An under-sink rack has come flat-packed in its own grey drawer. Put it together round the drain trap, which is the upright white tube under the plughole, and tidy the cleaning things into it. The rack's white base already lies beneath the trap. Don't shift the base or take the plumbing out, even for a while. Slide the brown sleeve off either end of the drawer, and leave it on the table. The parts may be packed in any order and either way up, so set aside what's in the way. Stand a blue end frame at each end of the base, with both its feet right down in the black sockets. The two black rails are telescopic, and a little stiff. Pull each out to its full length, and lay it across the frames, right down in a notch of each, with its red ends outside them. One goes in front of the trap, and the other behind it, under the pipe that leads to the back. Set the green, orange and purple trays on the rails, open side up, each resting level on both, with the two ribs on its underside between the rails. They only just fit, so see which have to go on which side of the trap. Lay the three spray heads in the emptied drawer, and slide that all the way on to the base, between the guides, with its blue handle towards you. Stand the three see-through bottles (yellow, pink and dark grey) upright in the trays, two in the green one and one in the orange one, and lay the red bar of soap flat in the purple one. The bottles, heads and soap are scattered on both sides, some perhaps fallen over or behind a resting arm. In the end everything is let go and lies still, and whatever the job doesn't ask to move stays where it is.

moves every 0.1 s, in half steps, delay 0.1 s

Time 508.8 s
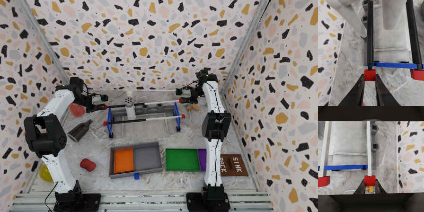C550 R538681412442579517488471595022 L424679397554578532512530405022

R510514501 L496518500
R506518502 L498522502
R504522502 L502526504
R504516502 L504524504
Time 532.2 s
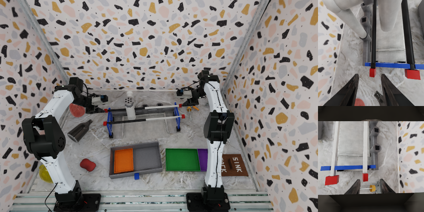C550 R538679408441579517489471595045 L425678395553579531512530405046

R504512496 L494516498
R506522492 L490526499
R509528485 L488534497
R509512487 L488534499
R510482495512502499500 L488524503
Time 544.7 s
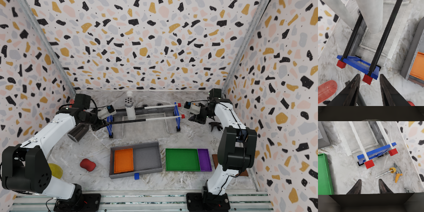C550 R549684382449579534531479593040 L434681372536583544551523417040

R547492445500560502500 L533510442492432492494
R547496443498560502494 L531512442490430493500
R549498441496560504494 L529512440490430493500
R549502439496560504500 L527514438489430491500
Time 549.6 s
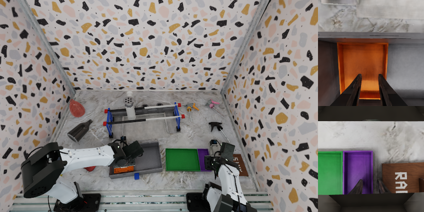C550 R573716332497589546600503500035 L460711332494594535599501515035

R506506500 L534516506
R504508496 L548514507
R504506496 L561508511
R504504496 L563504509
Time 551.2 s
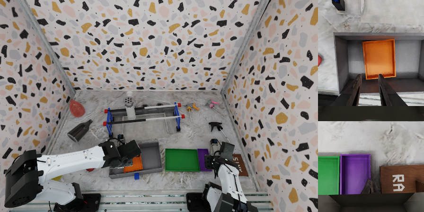C550 R574716334500588548600501500003 L459698327497593536599498513035

R500478494 L484510495494498506500
R500456494 L488510497494498506500
R500442494 L488510497494498506500
R498448500 L488510497496498506500
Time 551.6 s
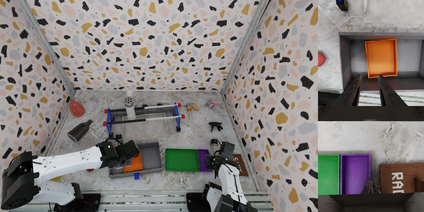C550 R574714332500589545600500499003 L458698326497593536599498514035

R498452502 L492510496496498504500
R496458498 L494510496
R496456500 L496508498
R498452506 L496506498
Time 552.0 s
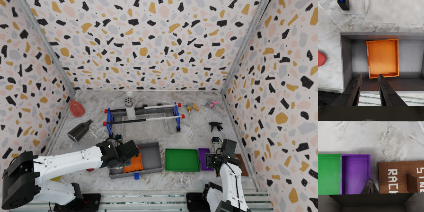C550 R574709332500590544600500499003 L457698326495594535599500514035

R498458506
R498460506
R498462506
R498460508
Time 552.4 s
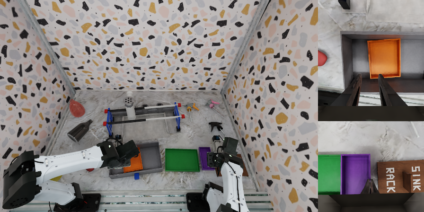C550 R574706332500590543600500499003 L456699326494594534599501515035

R498462508
R498468508
R498472508
R500476508
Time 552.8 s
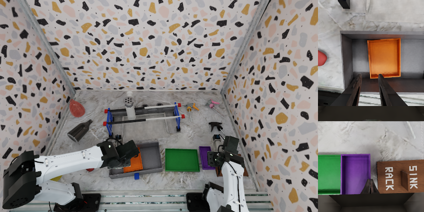C550 R574703332500590543600500499003 L456699326494594534599501515035

R501476510506500500498
R501474512508500500498
R501474512508500500498
R501478510506500500498
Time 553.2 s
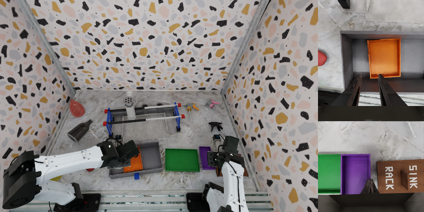C550 R574703332500590543600500499003 L456699326494594534599501515035

R498488506
R496496502
hold
hold
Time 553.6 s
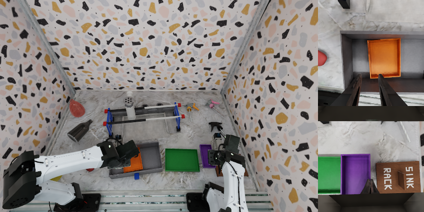C550 R575700333501589545600500499003 L456699326494594534599501515035

hold
hold
R479484515 L498520504500496500500
R456470530502498502498 L496540506500490500500
R442458541 L495558510500484500500
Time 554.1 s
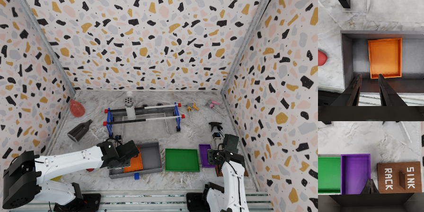C550 R572699334499589546600500502003 L455700326493594533599502515035

R467472528500506500498 L503542512502486498500
R473478524498512498498 L509534518504490494500
R469478526496512496498 L513528521506492492500
R454466537498508496498 L509536522506494494500
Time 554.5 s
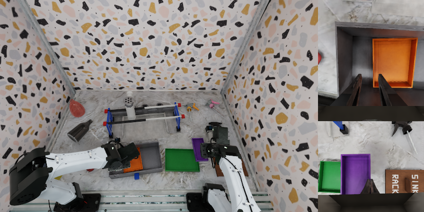C550 R563693340496589546600502506003 L454707326490594532598503520035

R474472530500510496498 L509528516504496496500
R478472529502512496498 L509524516504498496500
R472472530500512496498 L511520517504498496500
R454464539500508496498 L507526516
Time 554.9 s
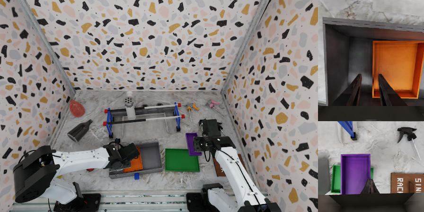C550 R555688345495589546600502507003 L454712328491594532597502523035

R472474530500508496498 L507520512
R476474529500510494498 L507512510
R472474530500510494498 L508504508
R454466541500506494498 L506504506
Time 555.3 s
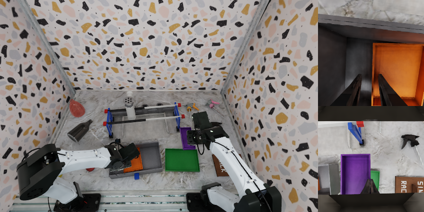C550 R546683350494589545600503507003 L454714329491594532597501524035

R472476530502506494498 L504504504
R474480531502508494498 L504504504
R470482532500508492498 L502504502
R452476545500504494498
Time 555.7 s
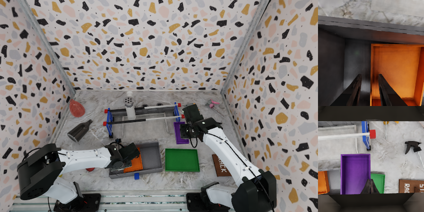C550 R538678356494589545600503508003 L454715330491594533597501524035

R468482534502504494498
R470490534502506494498
R464494536500506492498
R447492549502504492498
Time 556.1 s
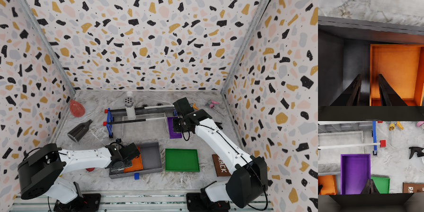C550 R529674361493589545600503509003 L455715330492594533597501523035

R466496538502504492498
R468502536502506492498
R466502540502506492498
R447502551502504494498
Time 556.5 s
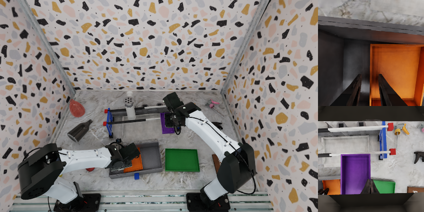C550 R520672368493589545599503510003 L455715330492594533597501523035

R464508538502504494498
R466510536502504492498 L500500500500500500466
R462508540502504492498 L500500500500500500466
R445504555504504492498 L498500500500500500487
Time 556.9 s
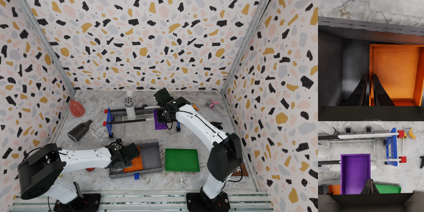C550 R511673374492589545599503511003 L455715330492594533597500523008

R462510540504504492498
R466514536502504492498
R464512538499504490498
R447508555502502492498
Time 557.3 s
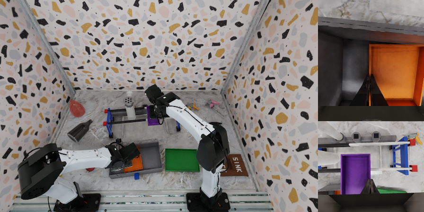C550 R501672380492589545599503512003 L455715330492594533597500523003

R464514538502502492498
R472528534499502490498
R470534536497504488498
R453532553501504490498
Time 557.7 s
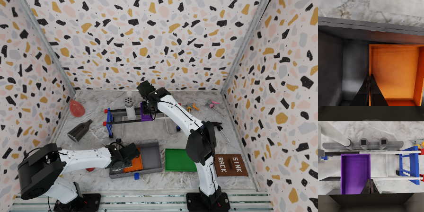C550 R492673387490589545599504513003 L455715330492594533597500523003

R468534538499504490498
R497532514497504488498
R516522501497504488498 L500472500
R518510505501506490498 L500450500
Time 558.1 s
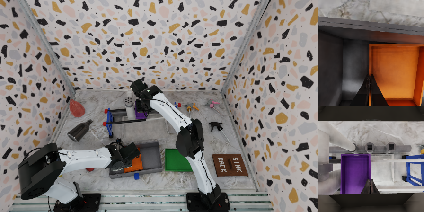C550 R485676392491589545599504513003 L455715330492594533597500523003

R516508507504506492498 L502432500
R516508507504504492498 L510436505
R512508507502504492498 L517440509506500494498
R510508505502502494498 L512448507
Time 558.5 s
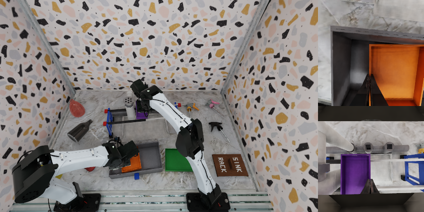C550 R486676392493589546599502512003 L453709329490594532597502523003

R508510504 L512448505
R504510502 L517446509506500494498
R502508502 L519448509506500494498
L517452509506500494498
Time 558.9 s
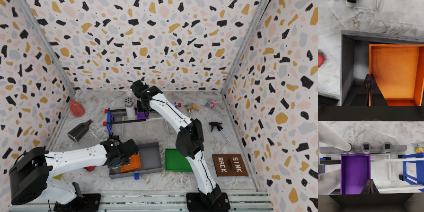C550 R487677392496589546599499511003 L453705329489594531597503523003

L517454509506500494498
L517454509506502494498
L519456511506502492498
L519460511506500492498
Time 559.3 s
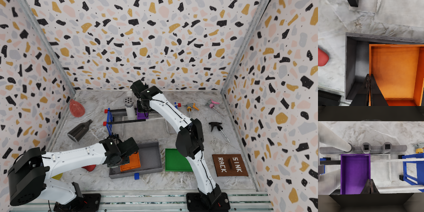C550 R487677392495589546599499511003 L453702329488594531597504523003

L519466509506500492498
L519470509508500492498
L519472509508500492498
L519472511508500492498
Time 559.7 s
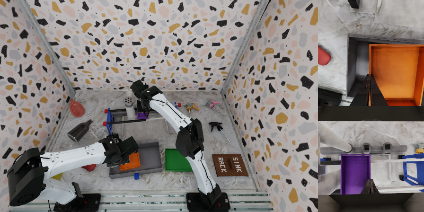C550 R487677392495588546599500511003 L453701329488594531597505523003

L519472511508502492498
L519476509508502492498
L512484507506502494498
L506494504
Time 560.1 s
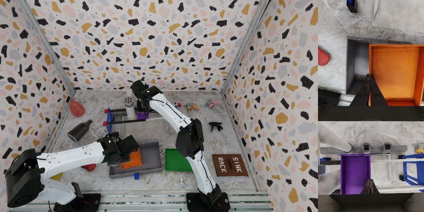C550 R487677392495588546599499511003 L454698330491594533597501523003

hold
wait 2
R494506498 L485484523
R490512499 L468468542500502502498
R488516499 L455456557
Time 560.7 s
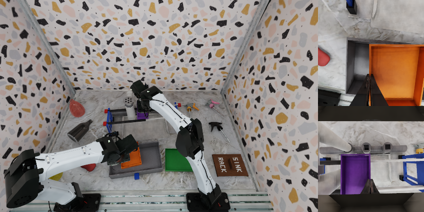C550 R487677392495589546599499511003 L454697331492594534597500523003

R488514499 L462464542498506502498
R484516499 L464468536494512502498
R482520499 L462470538492514502498
R480524499 L457462548492512500498
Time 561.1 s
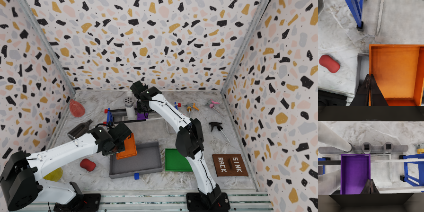C550 R486678392495588546599499512003 L447690340491593535597501524003

R484522499 L470472536494512500498
R488516499 L474474533492516500498
R492510500 L470476536490516501498
R494506500 L461468548490514499498
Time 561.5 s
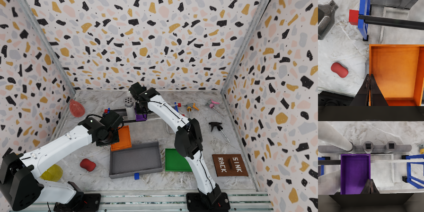C550 R485680392495589546599499512003 L440683348491593535597501523003

R494506500 L472480538492512498498
R494510500 L478488539490514501498
R494512500 L478492545488516501498
R496516500 L471486564490514499498
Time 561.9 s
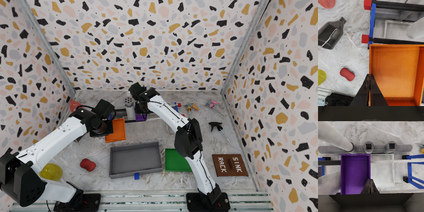C550 R484681392495589546599500512003 L434677356491593535598502520003

R498512500 L479492549492512496498
R500512500 L485500553492512496498
R500510500 L491506561490514497498
R500510500 L488508575492512496498
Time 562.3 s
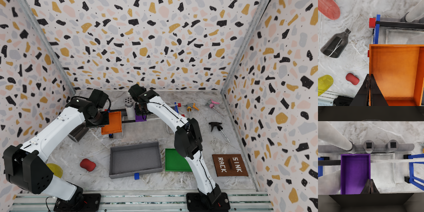C550 R484683392495589546599500512003 L429673366491593534598503518003

R500506500 L491512563494510496498
R504506498 L503518548494510496498
R504504498 L514522541494510494498
R504506498 L516524541494508494498
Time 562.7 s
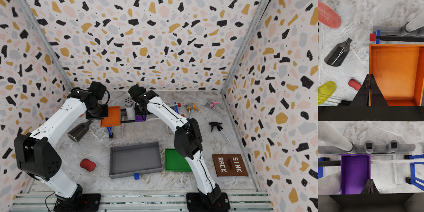C550 R483683392495588546599500511003 L426672375491594533599504516003

R504506498 L514528537494506494498
R504506498 L512526531496504494498
R504504498 L512522527496504494498
R504504498 L509520526498504492498
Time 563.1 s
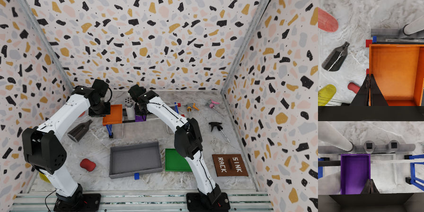C550 R483684392495588546599500511003 L428674380491594532599505514003

R504504498 L510520528498504492498
R504504498 L509522526496504494498
R504504498 L512522527498504494498
R504504496 L511520521498504494498
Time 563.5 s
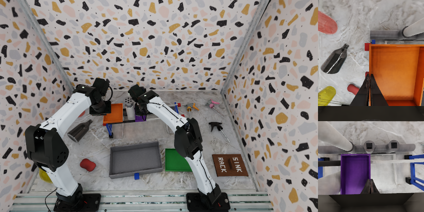C550 R483684392495588546599500511003 L428675383491594532599505513003

R504506498 L509520514498502494498
R504504498498500498516 L509516514498502494498
R504504496498500498516 L509516514498502492498
R504504498498500498513 L509516512498502492498
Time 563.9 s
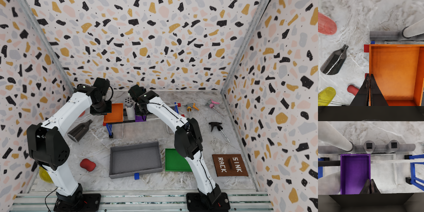C550 R483684392495588547599500511011 L428675383491594532599505513003

R502502498 L509518510498502494498
R502502498 L507516510498502494498
R502502498 L504512508
R502502498 L502504506
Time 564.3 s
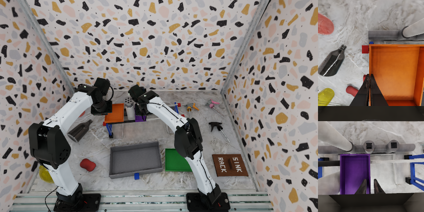C550 R484684392495588547599500511018 L429677384494595531599503512003

R502502498
hold
hold
hold
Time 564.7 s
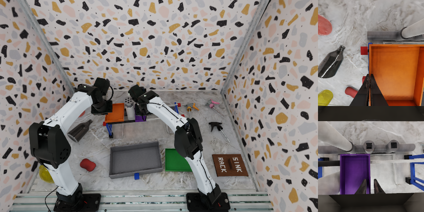C550 R484684392495588547599500511018 L429677385495595531599501512003

hold
hold
hold
hold
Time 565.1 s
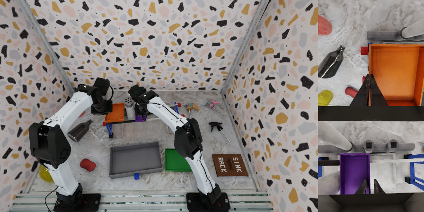C550 R484684392495589546599499511018 L429677385495595531599501512003

R508474492 L504506500
R517446485 L508512502
R519430483 L510516501
R534440470502502504500 L512522501
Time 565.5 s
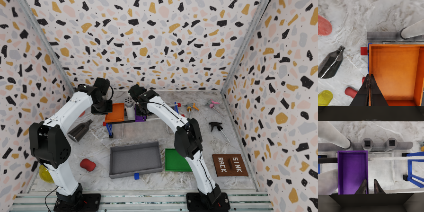C550 R485682390497590544599498511018 L429677385495595532599501512003

R551460453502502506500 L512526499
R567472438500504506500 L514530497
R550466457502502508500 L514524497
R541464474509504512500 L512518495
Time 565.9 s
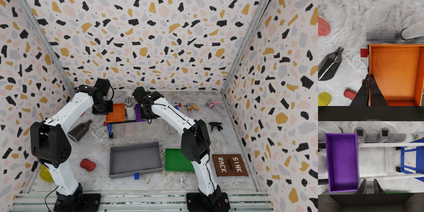C550 R494681381501592539599494511018 L430679386495595532599501511003

R541470474511504513500 L508514496
R556480457509504512500 L506512496
R539468474513502513500 L504512494
R537464478515502515500 L504516494
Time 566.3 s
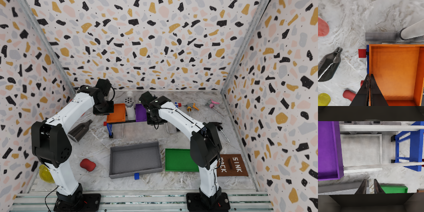C550 R503684374503593536599494509018 L431680386496595532599501511003

R539472476515502515500 L504520494
R554484459511502513500 L502518496
R539478474511502511500 L500512500
R537476476511500511516 L500510500
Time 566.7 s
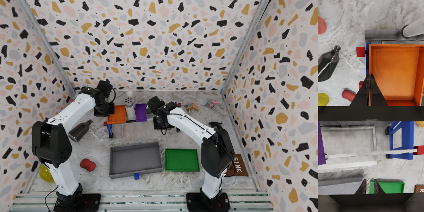C550 R511685367502593536600495507018 L431682385495595531599501512003

R539480472511500511516 L500510500
R556492455509500510509 L500514500
R540484470509500510500 L500510500
R537482474511500511500 L500506500
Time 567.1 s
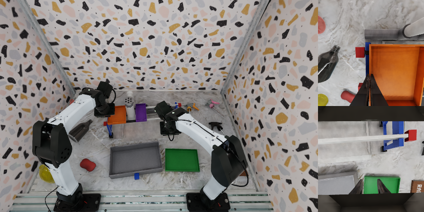C550 R519686360502594535600495506034 L431683386495595531599501512003

R540488470511500511500 L500506500
R557500453506502508500 L500504498
R540490468508500508500 L500504498
R539490472509500510500 L498504498
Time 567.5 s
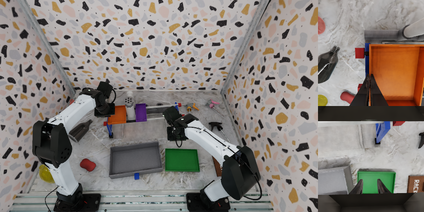C550 R528687353502594534600496504034 L431683386496595531599501512003

R544498464506500508500 L498504498
R559506451504500506500 L498504498
R540496466506498508500 L498504496
R538496466506498508500 L498504496498500502516
